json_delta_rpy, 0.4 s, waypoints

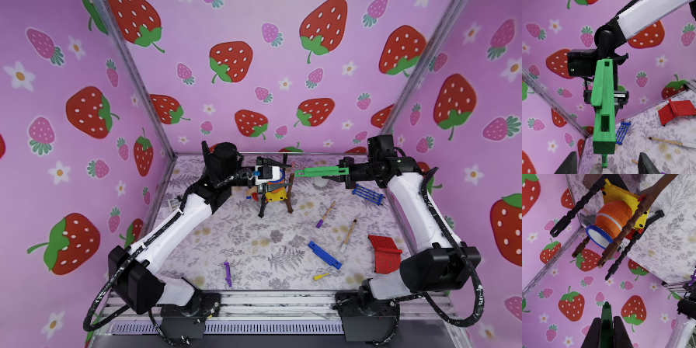R 343 -167 316, 36 76 -54, -81 -4 -59, 10. L 262 -18 413, 6 -100 -4, -81 -2 -58, 47. Camera -124 55 882, 64 0 -77, 0 -100 -1

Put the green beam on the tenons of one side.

{"right": {"position": {"x": -0.3, "y": 0.0, "z": -0.2}, "rotation": {"roll": 0.0, "pitch": 0.2, "yaw": 0.0}, "grip": 0.00}, "left": {"position": {"x": 4.4, "y": -31.3, "z": 4.3}, "rotation": {"roll": -0.5, "pitch": -0.6, "yaw": 1.1}}}
